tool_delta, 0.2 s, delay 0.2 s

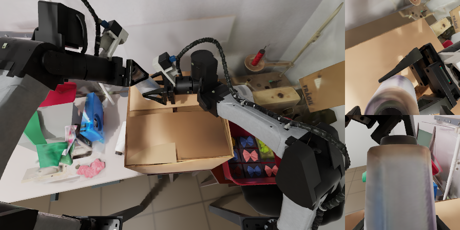R -80 406 305, -99 13 3, 4 10 99, 61. L -106 344 303, 64 65 41, 76 -45 -46, 78. Camera 850, 0 89 45, 100 0 0

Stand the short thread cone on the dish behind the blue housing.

R500500500500500500459 L502494503503502501499
